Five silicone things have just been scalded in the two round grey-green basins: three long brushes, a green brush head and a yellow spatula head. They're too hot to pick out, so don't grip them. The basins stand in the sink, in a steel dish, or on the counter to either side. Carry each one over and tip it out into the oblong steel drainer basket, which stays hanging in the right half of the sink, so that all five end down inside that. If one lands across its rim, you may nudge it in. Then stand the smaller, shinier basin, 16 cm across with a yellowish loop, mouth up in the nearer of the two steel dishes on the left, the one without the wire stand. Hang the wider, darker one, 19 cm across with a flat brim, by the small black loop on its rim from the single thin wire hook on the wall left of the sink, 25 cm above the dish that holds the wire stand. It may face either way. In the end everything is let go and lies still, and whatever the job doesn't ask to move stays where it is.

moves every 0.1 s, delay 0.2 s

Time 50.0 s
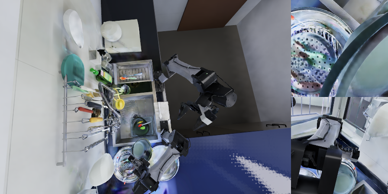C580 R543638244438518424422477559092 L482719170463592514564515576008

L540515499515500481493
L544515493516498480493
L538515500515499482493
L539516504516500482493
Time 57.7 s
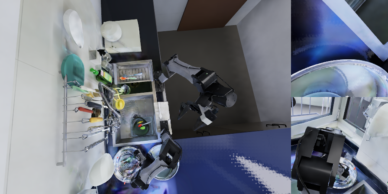C580 R543638244438518424422477559092 L503739177524595522559468574048

L483494533498501507500
L481498542499503507500
L478501545500504508500
L478504543501503509500
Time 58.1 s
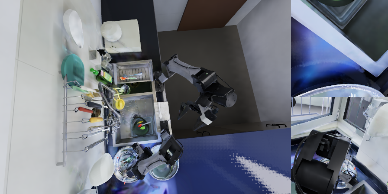C580 R543638244438518424422477559092 L500741185525595521562468571048

L478506541501503510500
L476509538502503511500
L474512536503503513500
L472515534504504513500
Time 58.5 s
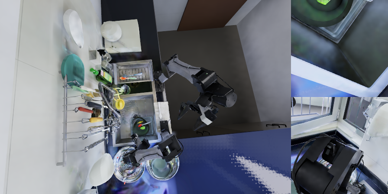C580 R543638244438518424422477559092 L496749199526595519569468564048

L470519531504504513500
L468523528503504511500
L467527526503504510500
L464528520500503510500
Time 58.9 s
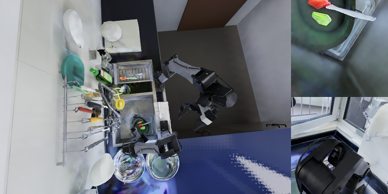C580 R543638244438518424422477559092 L491756207522596518575471559048

L461528514498502509500
L461526510496500509500
L467516506496500508500
L466510501494499508500
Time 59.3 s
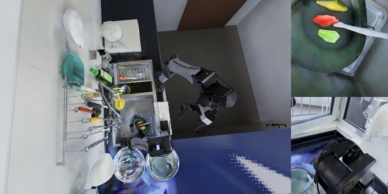C580 R543638244438518424422477559092 L485770212522596516579473556048

L467506498492499508500
L468506498492499507500
L469503498492499507500
L470500498494499507500
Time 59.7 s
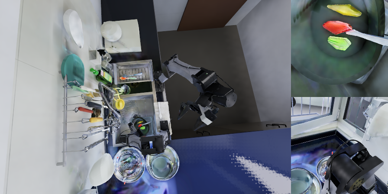C580 R543638244438518424422477559092 L481776212521597511579476557048

L471498498494499507500
L473497499495499506500
L474496500496500506500
L475496500496500506500
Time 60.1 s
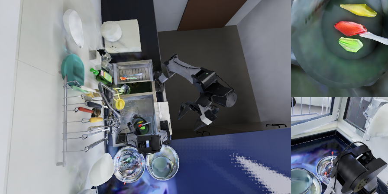C580 R543638244438518424422477559092 L478780211520598506579480559048

L475495500496500506500
L477493501497500506500
L479491502498500505500
L480490502499500505500
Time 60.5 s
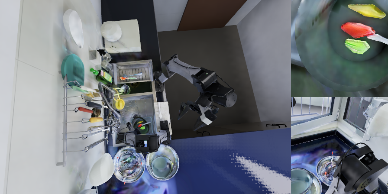C580 R543638244438518424422477559092 L476782211520598503578483560048

L481490503499500505500
L482489503499500505500
L483489503499501505500
L485490503499501504500
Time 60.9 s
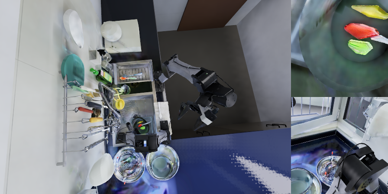C580 R543638244438518424422477559092 L475782211519598502578483560048

L492492501
L497494500
L500495500
L501495500
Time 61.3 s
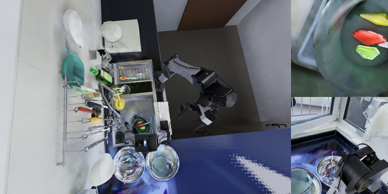C580 R543638244438518424422477559092 L471781212516599501579487559048

L501495500
L500495500
L500496500
hold
hold
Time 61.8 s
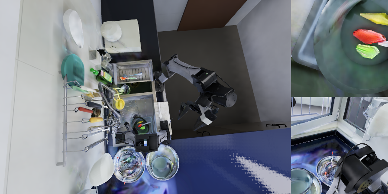C580 R543638244438518424422477559092 L471780211515599501579487560048

hold
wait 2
L496515499500500500505
L492529498499500500505
L492531498
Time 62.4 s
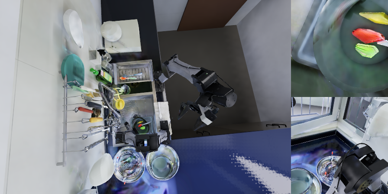C580 R543638244438518424422477559092 L472779211516599501579487560049

L491543497498499500500
L489548496
L488541497
L490540497498499502500
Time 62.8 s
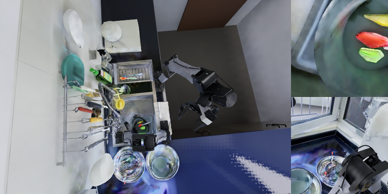C580 R543638244438518424422477559092 L470786211518598500579486560053

L492540497498499502500
L494542497
L499544498
L502541499
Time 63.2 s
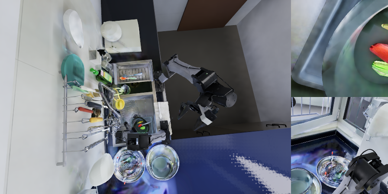C580 R543638244438518424422477559092 L468797210518598498579487560053

L501540499
L500533499500500502496
L500526499
L499519499500500502489
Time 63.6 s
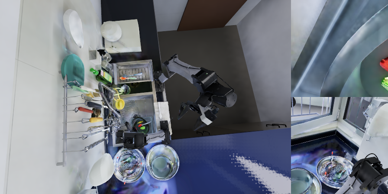C580 R543638244438518424422477559092 L469804210518598498579487560052

L500517499500500502491
L503516499500500501487
L505516499500500500491
L507516499500500499487
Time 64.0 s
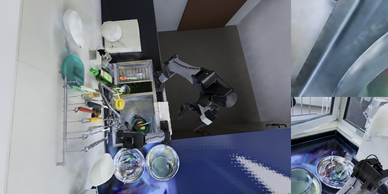C580 R543638244438518424422477559092 L467806210515599498579489560037

L508516499500500499492
L506514499
L505511499
L506511499
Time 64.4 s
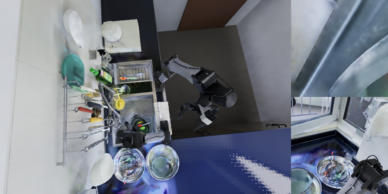C580 R543638244438518424422477559092 L468807210516599498579488560026

L506511499
L506510499500500499488
L506509499500500499488
L507508499500500499474
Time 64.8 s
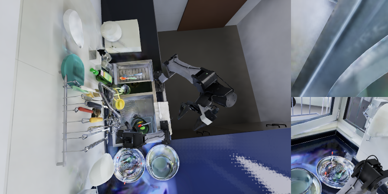C580 R543638244438518424422477559092 L468807210516599498579488560026

L507506499500500499475
L508499501500499499475
L509491503
L509480506505496497490
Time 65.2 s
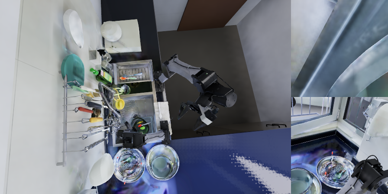C580 R543638244438518424422477559092 L468807210516599498579488560025

L507470509509493496490
L505460512513489495477
L502451515517485495479
L499446517518481497481
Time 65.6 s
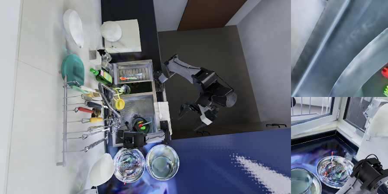C580 R543638244438518424422477559092 L470804212519598501578484561021

L495444520519478500484
L495443522518476503486
L504441525520476501486
L515442526521476499486
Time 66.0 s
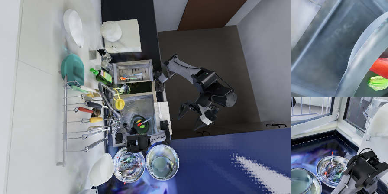C580 R543638244438518424422477559092 L469793215518597516567475570014

L522445526522476497490
L526446527522476496490
L526445528522476497490
L530443533523476497490
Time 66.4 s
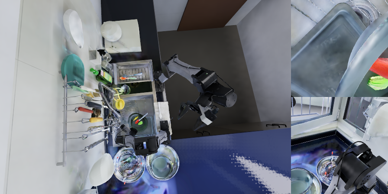C580 R543638244438518424422477559092 L471780220509594532553468579014

L532442537523476497490
L536442541523477497490
L537443543523478497490
L528457535520484496490
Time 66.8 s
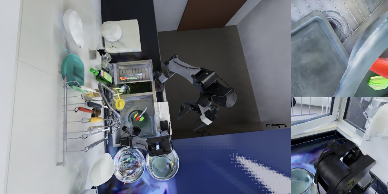C580 R543638244438518424422477559092 L479764227497588547534456583014

L519472526516490495490
L511486517512495495490
L510490514510497496490
L509491513509499497490
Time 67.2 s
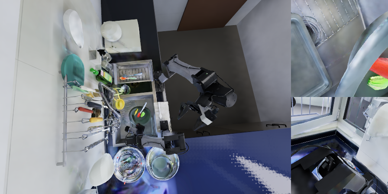C580 R543638244438518424422477559092 L484756233490583554524449583014

L509491513509500498490
L507491511507500499490
L505492508506501500490
L502493505504501501490
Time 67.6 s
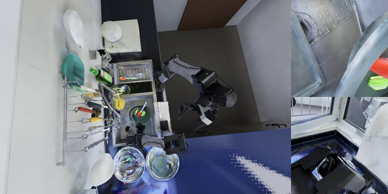C580 R543638244438518424422477559092 L486756235492582557520445581014

L500496503
L499498500
L498499499
L498500499
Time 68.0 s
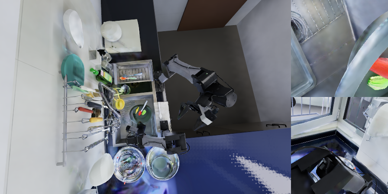C580 R543638244438518424422477559092 L487754237493579561520441578014

L498500499
L498500498
L498500499
L498500499
L498500499
L498500499
L498500499
L503494512501498501490
L508487525503496500490
L511484533504495499490
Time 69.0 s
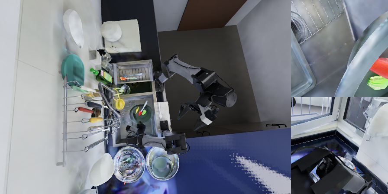C580 R543638244438518424422477559092 L487753238493579561521441578014

L511485536505493497490
L507487537505491496490
L504488537505490496490
L495489538504490497490
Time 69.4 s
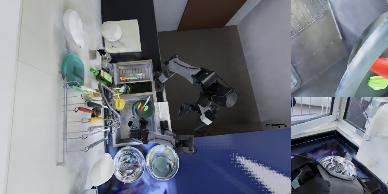C580 R543638244438518424422477559092 L493748249494577564522438576014

L487490539502491499490
L482492537501491500490
L473491539500493502490
L464490542499494503490
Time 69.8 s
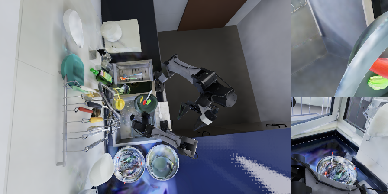C580 R543638244438518424422477559092 L497745260498575566518435574014

L459488543499495506490
L458487544499496508490
L459487544498497509490
L459487544497498510490
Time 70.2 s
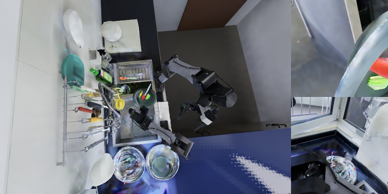C580 R543638244438518424422477559092 L494743272501576564517436575014

L458487544495498512490
L457487543494498514490
L457487542492499514490
L466493528493497511490
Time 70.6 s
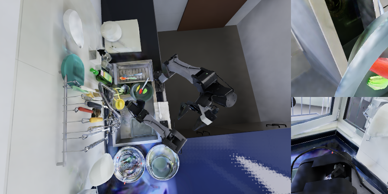C580 R543638244438518424422477559092 L487740285500579562523440577014

L467495524491497511490
L467496523488498512490
L462493532486500515490
L468495524489500513490
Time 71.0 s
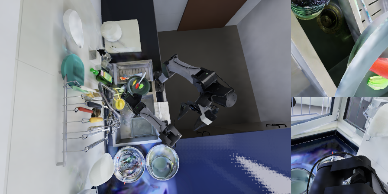C580 R543638244438518424422477559092 L479736296494582556531448580014

L469497522488500514490
L467498521486500514490
L462496529485501516490
L462494534485503519490
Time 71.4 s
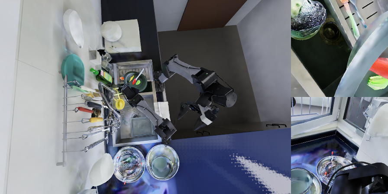C580 R543638244438518424422477559092 L473732303488585551538456582014

L465494533484505521490
L470498524485503518490
L474500522486505520490
L476501522485507522490
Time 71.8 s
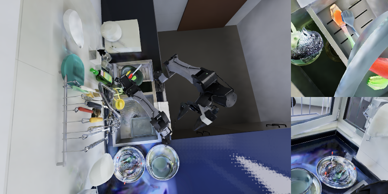C580 R543638244438518424422477559092 L464728315480588544549470582014

L478500527486510525490
L479499532487512526490
L482500531488513527490
L482500532489512528490
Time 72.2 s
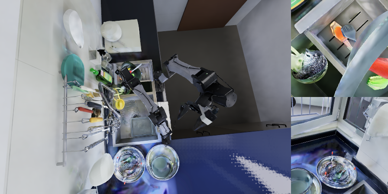C580 R543638244438518424422477559092 L461726323470588538562488577014

L483500533490512529490
L482497538493512531490
L481494543495512533490
L481491545497511534490
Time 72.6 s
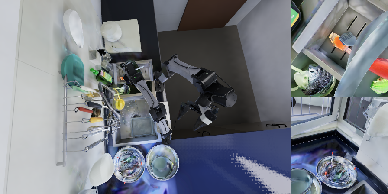C580 R543638244438518424422477559092 L462728330461586534576508564014

L481487545498510535490
L482484543500508535490
L484478539501506536490
L486475536501504537490
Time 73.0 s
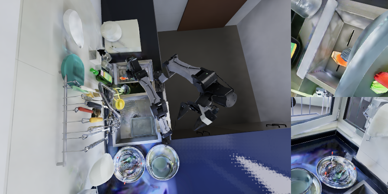C580 R543638244438518424422477559092 L462728339450578537583531547014

L489479531502502537490
L491482526502501536490
L492486516507500532490
L491482508514500529490
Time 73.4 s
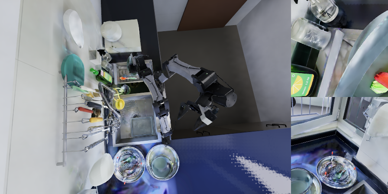C580 R543638244438518424422477559092 L464725349435562543576556533014

L491475501521501527490
L492456500527501527490
L492437503534502526490
L492430505538503525490
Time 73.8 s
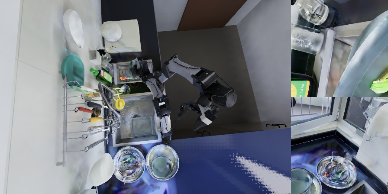C580 R543638244438518424422477559092 L465738347431556547570568522014

L491435502539504521490
L491445498539506517490
L489451494538507514490
L486453490538507513490
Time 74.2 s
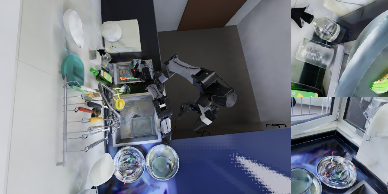C580 R543638244438518424422477559092 L466736347430537561563572528014

L486454490538508512490
L489459490537509511490
L487467491535510509490
L484477490532512505490
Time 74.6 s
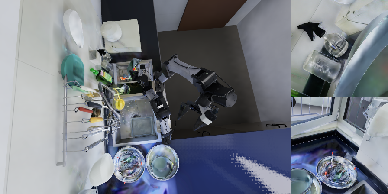C580 R543638244438518424422477559092 L463734345435519574562569537014

L480482488530513502490
L479480487529514500490
L480478487529514500490
L481476489529516499490
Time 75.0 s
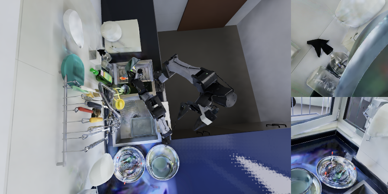C580 R543638244438518424422477559092 L457733343445503584567562541014

L482472492529516499490
L482468493529515499490
L483466493527514498490
L485468494526513496490
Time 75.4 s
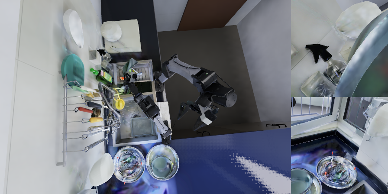C580 R543638244438518424422477559092 L449734342459491591577550540014

L486470493524512495490
L486472492523511494490
L490473491520509496490
L493474490517506497490
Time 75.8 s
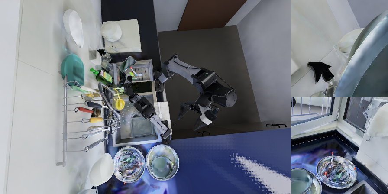C580 R543638244438518424422477559092 L444727343471477593585540536014

L495474490515504498490
L496474490514503499490
L495478490513501500490
L494482489512499500490
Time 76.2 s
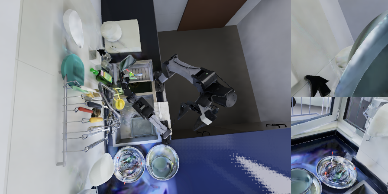C580 R543638244438518424422477559092 L444723344478472593588534531014

L493485489511497501490
L493486490510496501490
L492487490510496501490
L492487490510496501490
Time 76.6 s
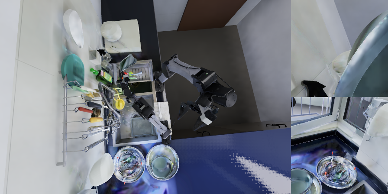C580 R543638244438518424422477559092 L445721344480470593590533529014

L492488490509496501490
L493493491507496501490
L495498494505496500490
L498498496504497501490
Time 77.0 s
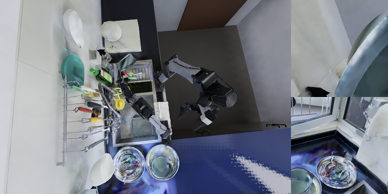C580 R543638244438518424422477559092 L443718342479465591589531532014

L501495497503499502490
L503492498503500503490
L505491498503500504490
L505491498503500504490
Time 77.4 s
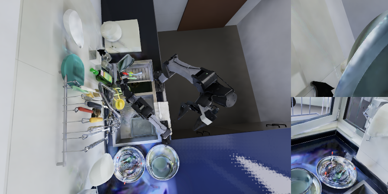C580 R543638244438518424422477559092 L442720342476465591589529535014

L505492498503501504490
L505492498503501504490
L505492498503501504490
L505492498503501504490
L511493485501498497490
L518495472499495491490
L519494470499494490490
L519474465502493490490
L519462463504492490490
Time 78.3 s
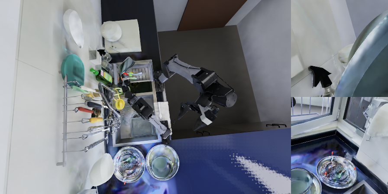C580 R543638244438518424422477559092 L445729336469476592591522536014

L520465465503493490490
L520470465502493488490
L521479464501492486490
L522489465498493484490
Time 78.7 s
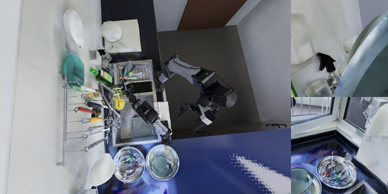C580 R543638244438518424422477559092 L449723326461479590589514543014

L521494465497493482490
L520501464495493479490
L519511466493493477490
L518523466490493473490
